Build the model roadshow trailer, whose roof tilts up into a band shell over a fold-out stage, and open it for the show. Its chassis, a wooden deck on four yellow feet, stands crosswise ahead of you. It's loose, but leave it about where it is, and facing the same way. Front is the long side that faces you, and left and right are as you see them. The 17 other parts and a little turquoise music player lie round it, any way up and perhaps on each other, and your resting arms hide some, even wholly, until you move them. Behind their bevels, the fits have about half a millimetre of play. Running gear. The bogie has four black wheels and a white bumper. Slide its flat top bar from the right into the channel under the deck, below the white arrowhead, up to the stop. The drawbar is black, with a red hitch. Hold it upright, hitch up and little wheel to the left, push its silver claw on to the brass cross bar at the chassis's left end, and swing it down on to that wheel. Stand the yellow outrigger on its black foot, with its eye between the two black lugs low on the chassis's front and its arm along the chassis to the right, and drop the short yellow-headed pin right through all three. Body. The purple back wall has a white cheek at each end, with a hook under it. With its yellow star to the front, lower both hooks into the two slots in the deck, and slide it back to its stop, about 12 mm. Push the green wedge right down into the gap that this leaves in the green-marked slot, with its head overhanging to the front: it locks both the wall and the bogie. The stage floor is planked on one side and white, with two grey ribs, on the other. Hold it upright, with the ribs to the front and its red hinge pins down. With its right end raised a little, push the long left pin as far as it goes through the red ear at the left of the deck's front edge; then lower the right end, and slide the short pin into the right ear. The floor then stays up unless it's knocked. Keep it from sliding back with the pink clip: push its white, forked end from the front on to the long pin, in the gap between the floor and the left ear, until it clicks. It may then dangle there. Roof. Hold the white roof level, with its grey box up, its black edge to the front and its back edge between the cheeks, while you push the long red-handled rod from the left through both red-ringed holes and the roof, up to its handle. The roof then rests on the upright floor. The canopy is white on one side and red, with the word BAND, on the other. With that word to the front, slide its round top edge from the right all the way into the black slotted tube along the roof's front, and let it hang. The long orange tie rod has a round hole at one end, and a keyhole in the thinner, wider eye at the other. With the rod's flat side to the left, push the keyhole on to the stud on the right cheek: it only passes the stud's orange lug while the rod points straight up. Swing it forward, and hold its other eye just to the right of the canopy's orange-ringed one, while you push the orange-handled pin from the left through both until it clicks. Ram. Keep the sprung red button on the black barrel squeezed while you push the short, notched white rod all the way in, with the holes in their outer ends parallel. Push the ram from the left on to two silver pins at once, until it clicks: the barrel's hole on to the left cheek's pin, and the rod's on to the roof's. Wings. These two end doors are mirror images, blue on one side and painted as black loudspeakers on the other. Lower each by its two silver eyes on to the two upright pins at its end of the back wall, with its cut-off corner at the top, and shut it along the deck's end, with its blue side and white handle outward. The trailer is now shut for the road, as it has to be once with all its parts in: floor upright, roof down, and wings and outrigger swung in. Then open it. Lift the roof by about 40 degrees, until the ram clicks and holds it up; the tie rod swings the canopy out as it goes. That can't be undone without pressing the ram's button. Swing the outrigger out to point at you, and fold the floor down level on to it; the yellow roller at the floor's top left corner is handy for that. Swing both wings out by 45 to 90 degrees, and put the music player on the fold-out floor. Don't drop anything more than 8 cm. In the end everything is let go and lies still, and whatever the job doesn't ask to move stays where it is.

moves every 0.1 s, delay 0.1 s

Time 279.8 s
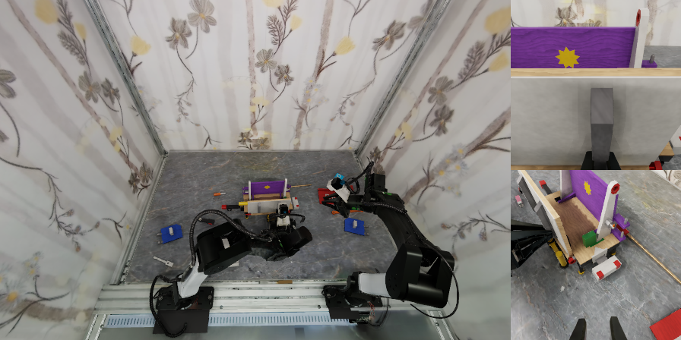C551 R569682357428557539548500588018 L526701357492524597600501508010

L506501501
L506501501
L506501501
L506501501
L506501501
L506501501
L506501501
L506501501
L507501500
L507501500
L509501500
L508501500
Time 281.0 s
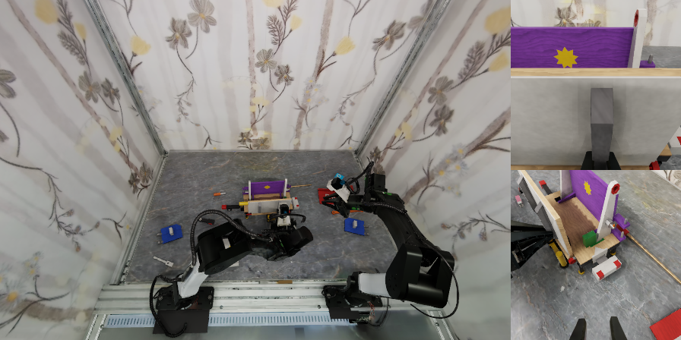C551 R569682357428557539548500588018 L526701357492524597600500508010

L507501500
L507501500
L507501500
L506501500
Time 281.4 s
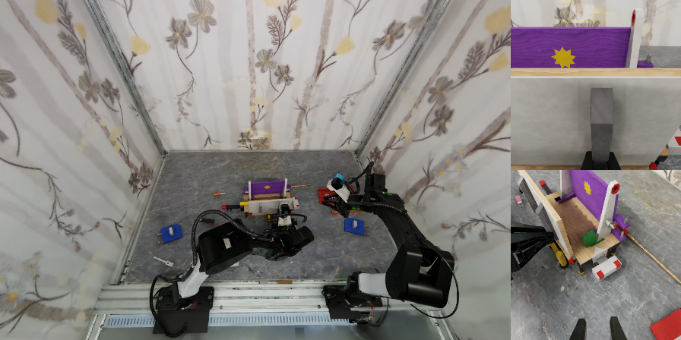C551 R569682357428557539548500588018 L527701358492524597600500508010

L506501500
L506501499
L506501500
L506501500
L506501500
L506501500
L506501500
L506501499
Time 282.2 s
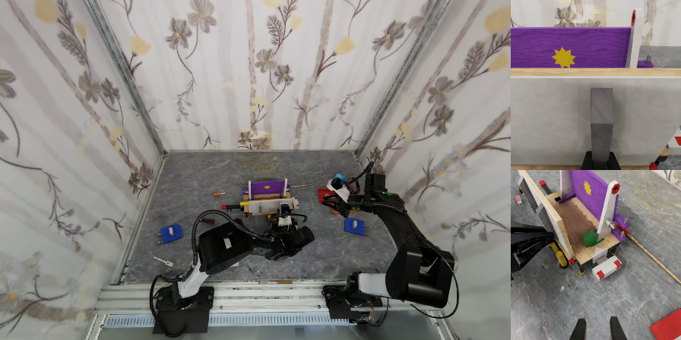C551 R569682357428557539548500588018 L527701358491524597600501509010

L506501499
L506501499
L504501500
L503501501498501500491
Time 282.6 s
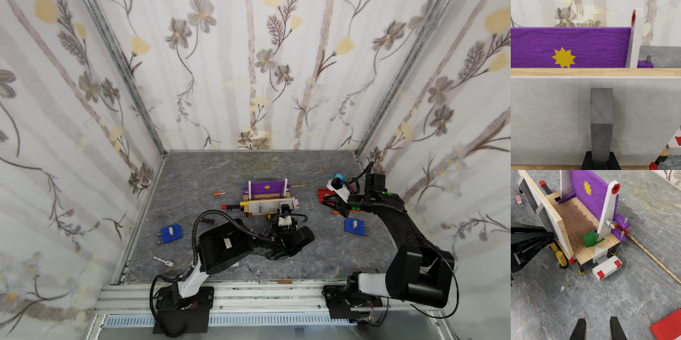C551 R569682357428557539548500588018 L527701358491524597600501509010

L502501501497501500491
L501501502496501500491
L502501501497501500491
L502501500497501500491
L503501500497502500490
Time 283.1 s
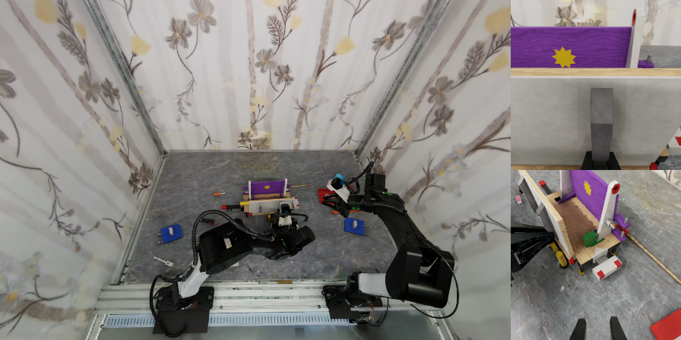C551 R569682357428557539548500588018 L527701358491525596600501509010

L503501500497502500490
L503501500497502500490
L503501500497502500490
L503501500497502500490
L503501500497502500490
L503501500497502500490
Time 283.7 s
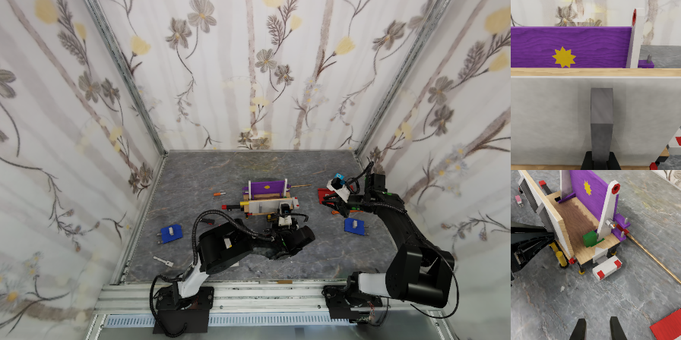C551 R569682357428557539548500588018 L527701358491525596600501509010

L503501500498502500490
L502501500
L502501500
L502501499498502500534
L502501500498502500534
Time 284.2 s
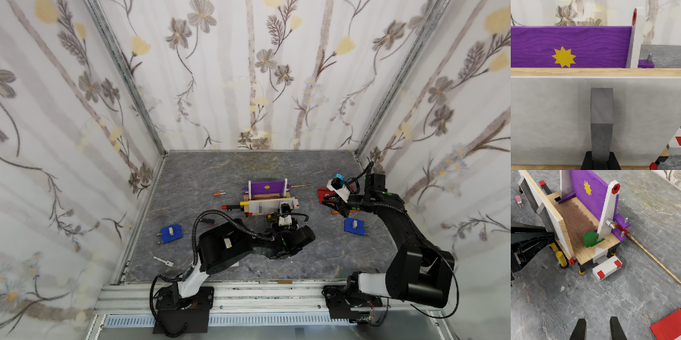C551 R569682357428557539548500588018 L527701358491525596600501509014

L501500497499501500525
L498499494
L496497487501499503500
L495495483501498504500
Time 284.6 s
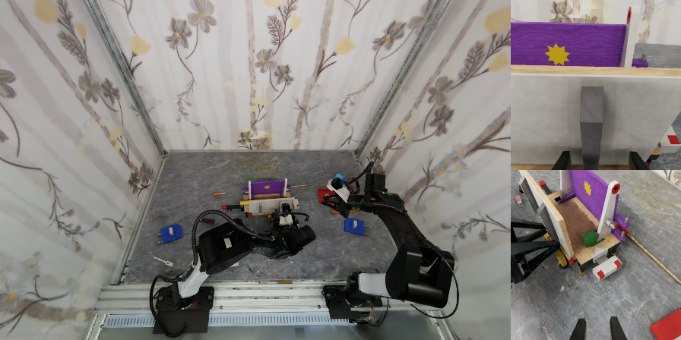C551 R569682357428557539548500588018 L529701358493527596600497508043

L495493480502498504500
L493492485502498504500
L489491488503497505500
L488490490503496505500
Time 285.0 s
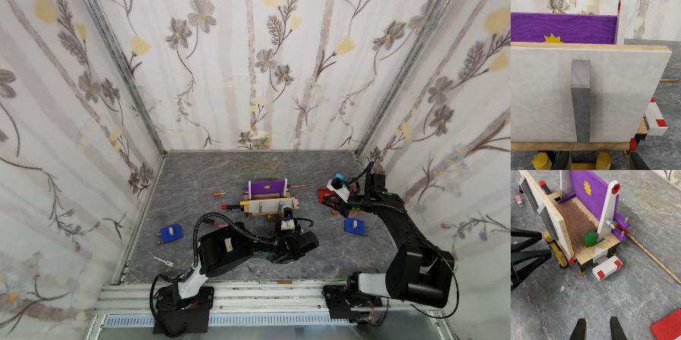C551 R569682357428557539548500588018 L530702353495528596600497507043

L489488489503497505500
L491487488503497504500
L491487488503497504500
L490487490503497504500
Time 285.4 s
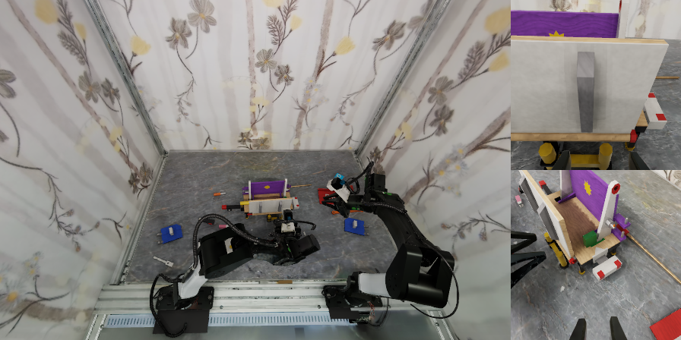C551 R569682357428557539548500588018 L530702350494528596600497507043

L489488492503497505500
L488489495503498505500
L489489497504498505500
L490489497504498505500
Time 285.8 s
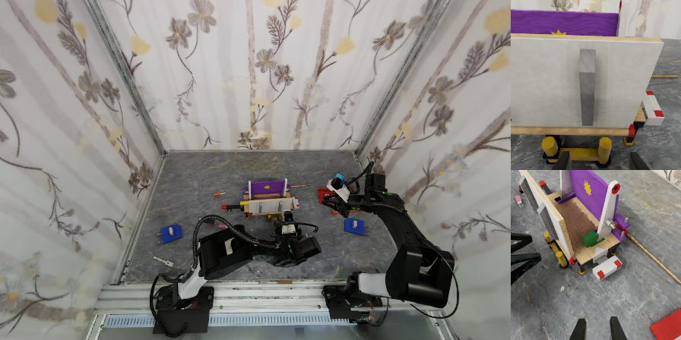C551 R569682357428557539548500588018 L530701349494528596600496508043

L490490497504498505500
L490491497503498505500
L490491497503498505500
L490491497503498506500
L490491497503498506500
L490491497503498505500
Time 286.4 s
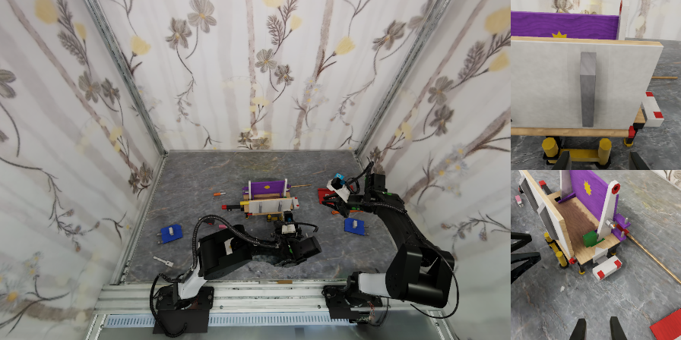C551 R569682357428557539548500588018 L530701349493528596600497508043

L491491497504498505500
L491491497504498505500
L491491497504498505500
L491491497503498505500
L491491497503498505500
L491491497503498505500
L491491497503498505500
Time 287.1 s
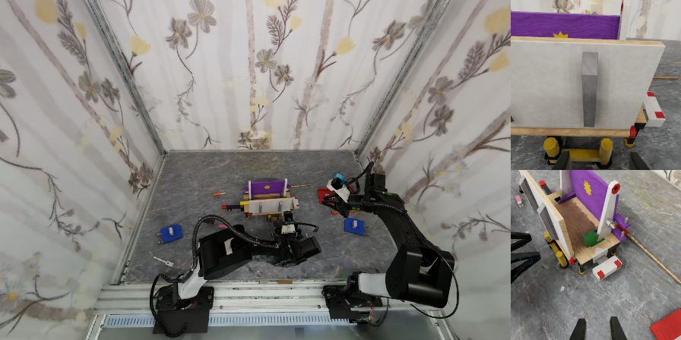C551 R569682357428557539548500588018 L530701349493528596600497508043

L491491497503498505500
L493491498503499504500
L494491498503499503500
L494491498503499503500
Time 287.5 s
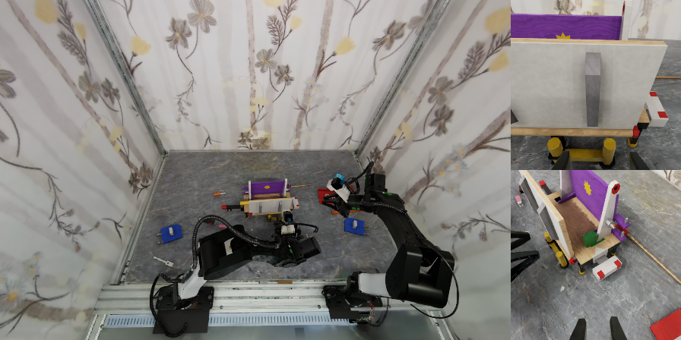C551 R569682357428557539548500588018 L529701349492528596600498509043

L494492498503499503500
L494493498503499503500
L494493498503499503500
L494493498502499503500
L494494498502499504500
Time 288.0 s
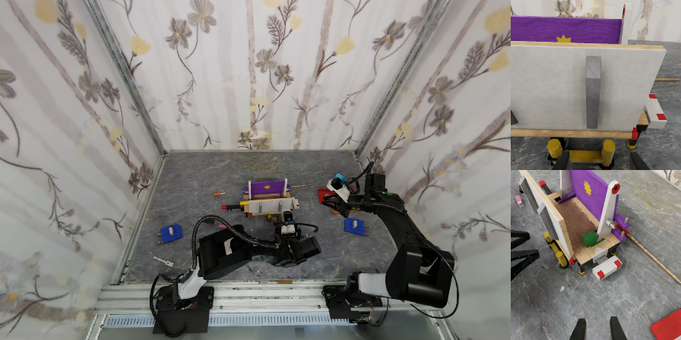C551 R569682357428557539548500588018 L529700349492527596600497509043

L494494498502499504500
L479492495495509511500
L465489493488518518500
L453490490481528523496
L457492492477533524500
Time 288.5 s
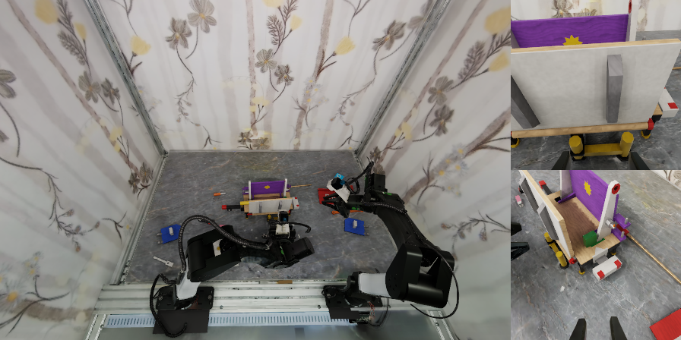C551 R569682357428557539548500588018 L522698346498533594600506500042

L460502491475537527495
L462513487473540531500
L459521483471543534500
L456526480470544535500
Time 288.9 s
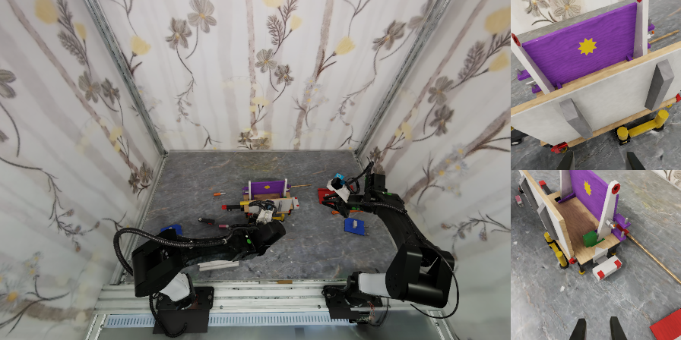C551 R569682357428557539548500588018 L506691347518556581591521465038

L453529477469545535500
L452531473468546535500
L453529473467547533495
L455522474467547530495
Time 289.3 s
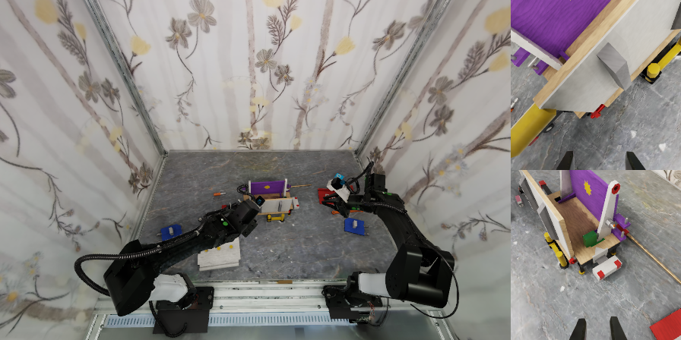C551 R569682357428557539548500588018 L489695346520582554565530430036

L455522477466547528495
L453528478465547528500
L454535483466544526500
L456537488468541523500
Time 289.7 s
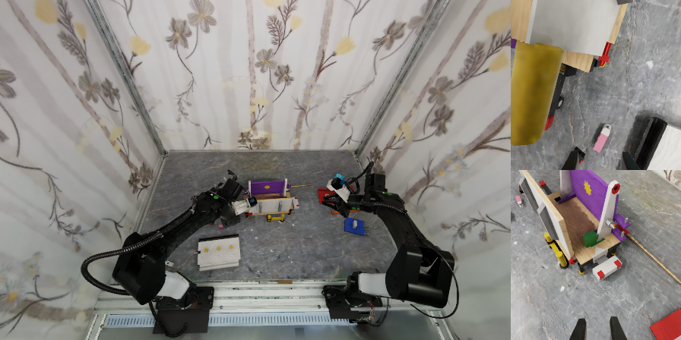C551 R569682357428557539548500588018 L474699347509597523529520406032

L471533492475531515500
L483529494483522508500
L493523491489515503500
L497520490492510501500
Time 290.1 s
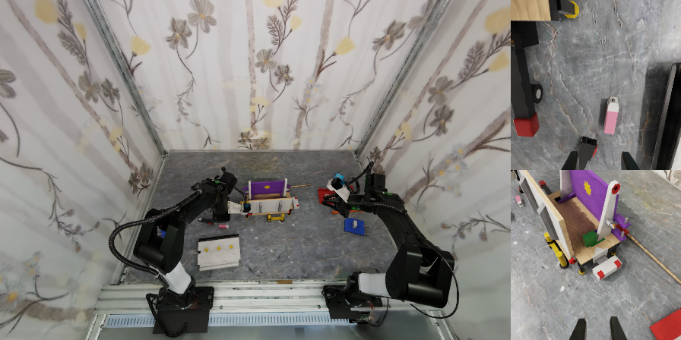C551 R569682357428557539548500588018 L467707349499600506505506400032

L499516490493506500500
L498515489493504500500
L498513488493503500500
L498513487493502500500
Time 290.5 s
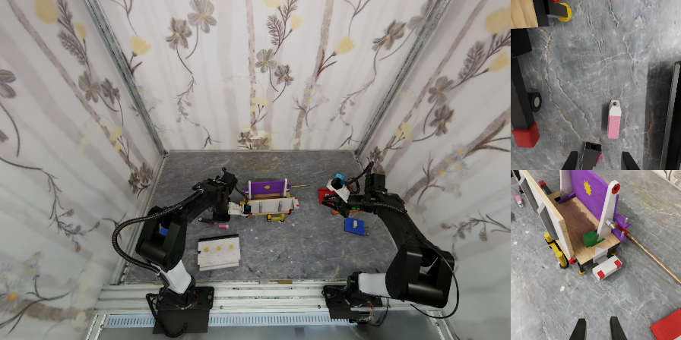C551 R569682357428557539548500588018 L467708350500600507502507400032

L497513486493502500500
L497513486493502500500
L497513485492502501500
L497512486492502501500
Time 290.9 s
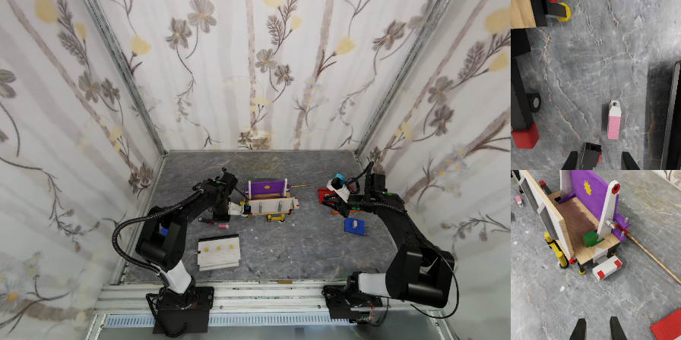C551 R569682357428557539548500588018 L467709350499600506502506400032

L497512486493502500500
L497511487493502500500
L497511487493502500500
L497511486493502500500
L497511486493502500500
L497511486493501500500
L497511486493502500500
L497511486493502500500
L497511486493501500500
L497511486493501500500
L497511486492501500500
L497511486492502501500
L497511486493502500500
L497511487493501500500
L498511487493501500500
L497511487493501500500
L497511487493501500500
L497517487493501500500
L498522486493501500500
L497528486493501500500
L498530487493501500500
L498528488493501499500
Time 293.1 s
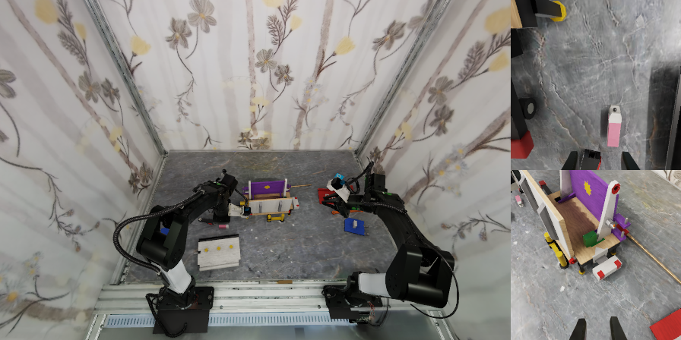C551 R569682357428557539548500588018 L467712350499600506501506400032

L499523489494501499500
L499520489494501499500
L499520488494501499500
L498521486493501499500
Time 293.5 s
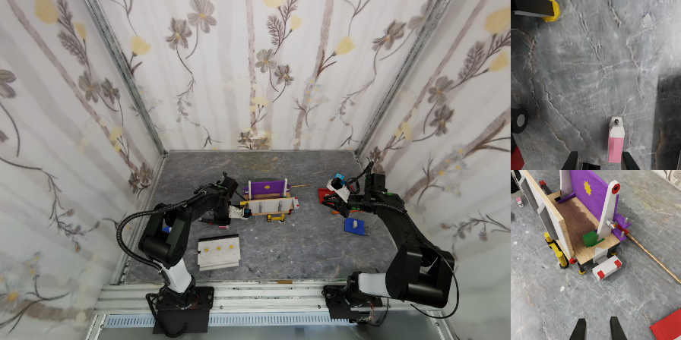C551 R569682357428557539548500588018 L467716350500600506501506400032

L497521485493501499500
L497520485493501499500
L498519486493501499500
L498516486493501500500
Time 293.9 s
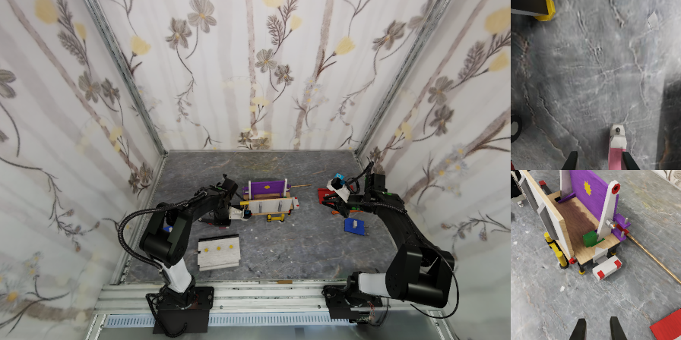C551 R569682357428557539548500588018 L467718350500600507501507400032

L498515485492501500500
L497513485492501500500
L497513484492501500500
L497512484493501500500
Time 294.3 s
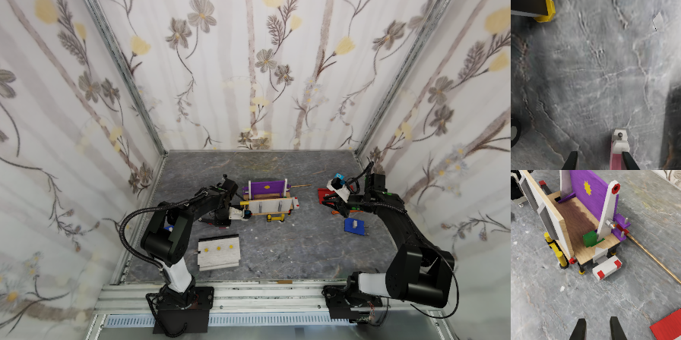C551 R569682357428557539548500588018 L467719350500600507501507400032

L497512484493501500500
L497512484493501500500
L497512484492501500500
L497512484492501500500
L497511485493501500500
L498511485493501500500
L498511485493501499500
L498511485493501499500
L498511485493501500500
L497511485493501500500
L497511485493501500500
L498511485493501500500
L498511485493501500500
L498511485493501500500
L498511486493501500500
L498511485493501500500
L497511485493501500500
L497511485493501500500
L498511485493501500500
L498511485493501500500
L498511485493501500500
L497511485493501500500
L497511485493501500500
L497511485493501500500
L498511485493501500500
L498511486493501500484
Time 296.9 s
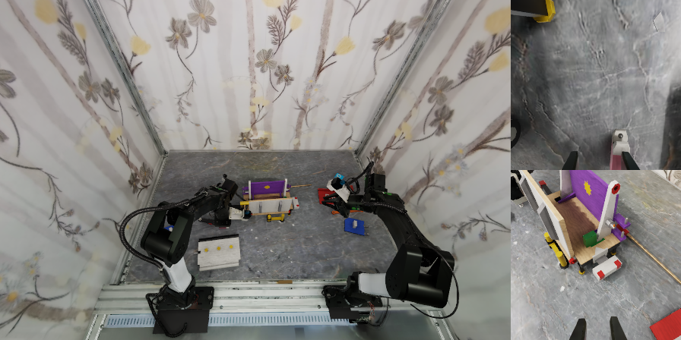C551 R569682357428557539548500588018 L468719350500600507501507400032

L498511486493501500484
L497511488494501500490
L497510492496501500500
L497510492496501500500
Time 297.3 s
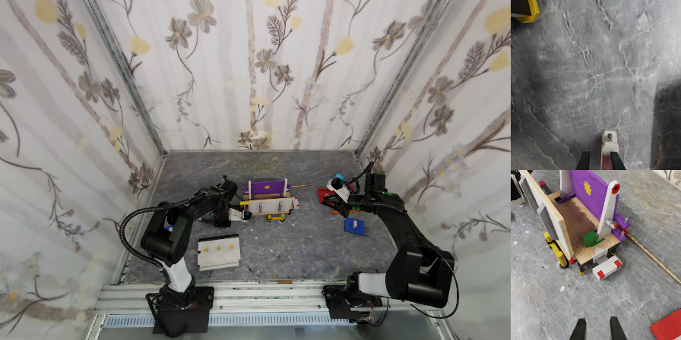C551 R569682357428557539548500588018 L468720348501600504501504400016

L497510492496501500500
L497510492496501501500
L497510492496501501485
L497510492496501501485
L497510495
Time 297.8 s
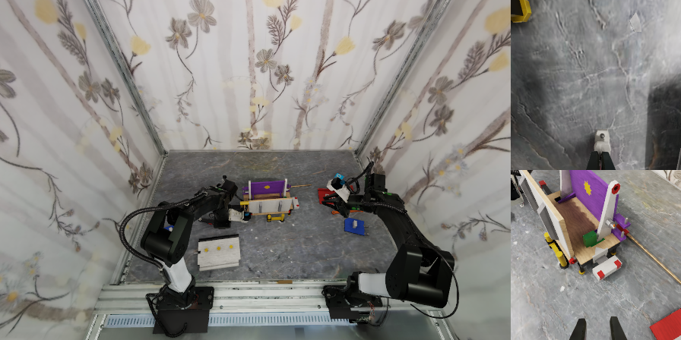C551 R569682357428557539548500588018 L468720347501600502501502400000

L497510497
L497510497
L497509497
L497507497
L497504497
L497494496
L497484496
L498478498
L499473498
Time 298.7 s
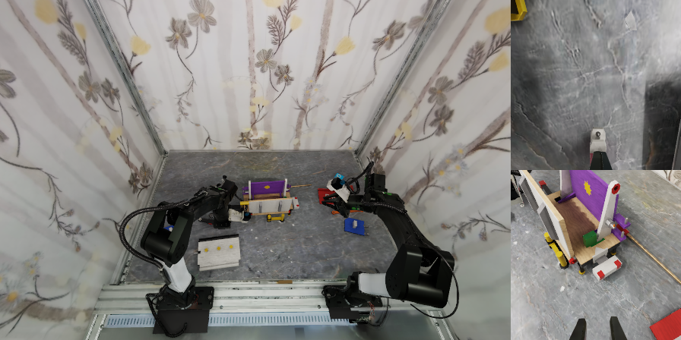C551 R569682357428557539548500588018 L467718347501600500501500400000

L499478498
L499484497
L498489497
L499490498
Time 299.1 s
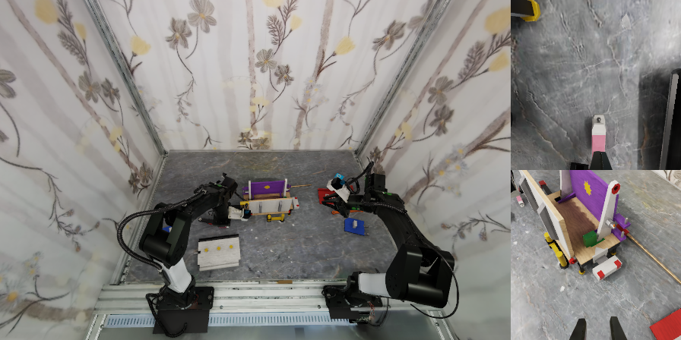C551 R569682357428557539548500588018 L467715347500600500501500400000

L499491500
L500491500
L500491501
L500491501
L499491501
L500491501
L500491500
L500490501
L500491501
L500491501
L500491501
L500491501
L500491501
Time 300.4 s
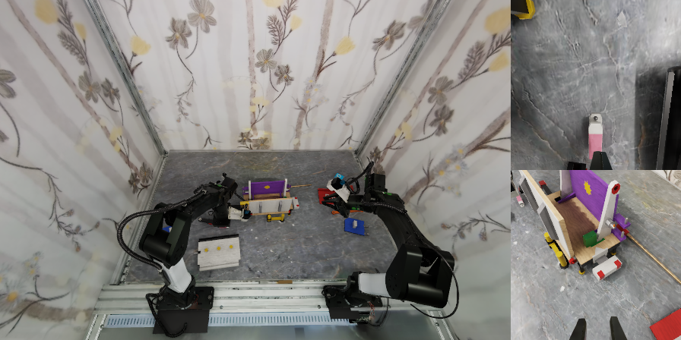C551 R569682357428557539548500588018 L467715347500600499502499400000

L500491501
L499493500
L499496500
L500499499
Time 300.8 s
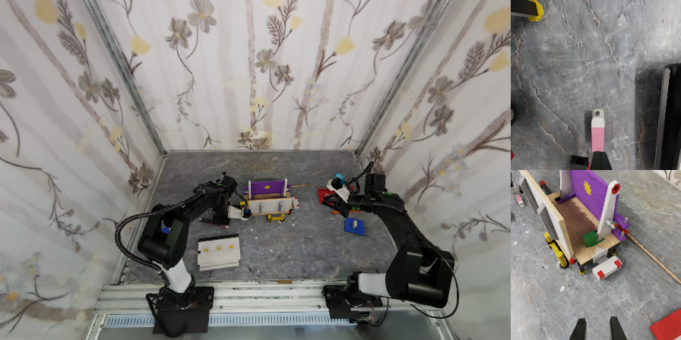C551 R569682357428557539548500588018 L467713347501600501501501400000

hold
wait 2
L499500500501500500532
L499500500501500500532
L500500500500500500521
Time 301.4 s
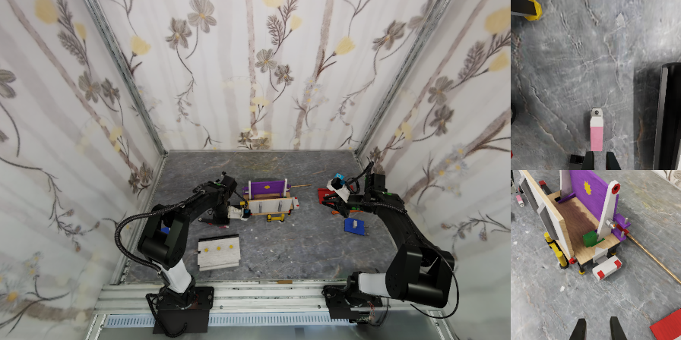C551 R569682357428557539548500588018 L467713347501600501501501400031

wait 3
L499506501
L499512501
L499517502
L499521501
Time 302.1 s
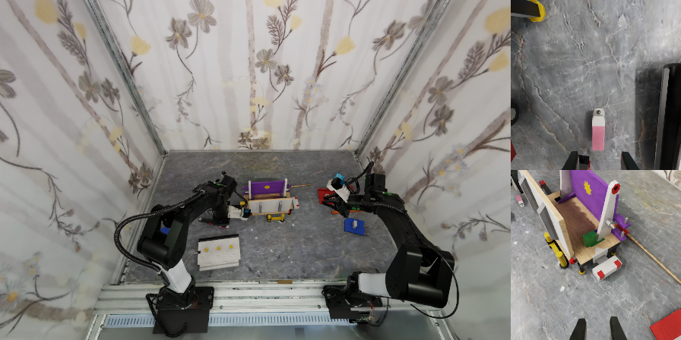C551 R569682357428557539548500588018 L468713348501600502501502400031

L498524499
L498522498
L497521498
L497520498
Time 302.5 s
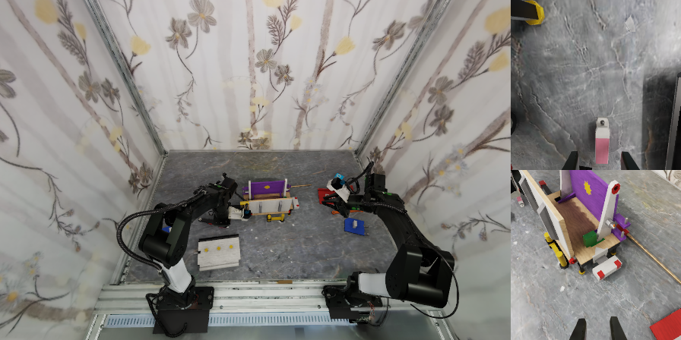C551 R569682357428557539548500588018 L468716348501600503501503400031

L497521498
L497519497
L497517497
L497516497
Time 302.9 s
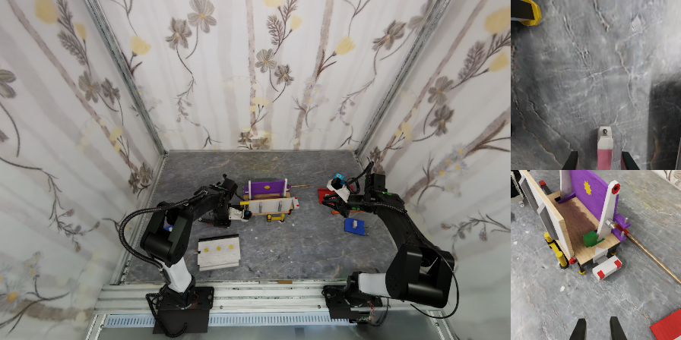C551 R569682357428557539548500588018 L468718348502600503501503400031

L497515496
L496514495
L496513495
L496513495
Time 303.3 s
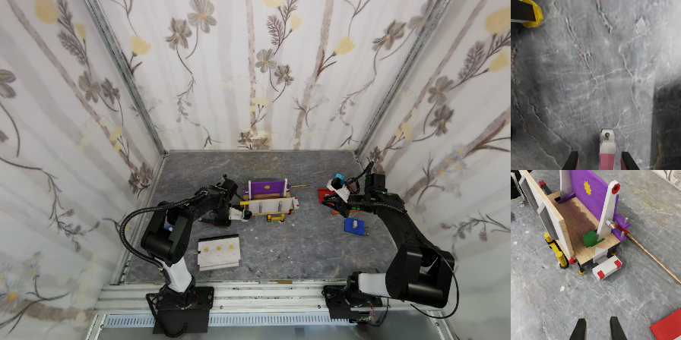C551 R569682357428557539548500588018 L468719349502600503501503400031

L496513495
L496513495
L496513495497500501500
L496513494497500501500
L496510495
L498507497
L498507498
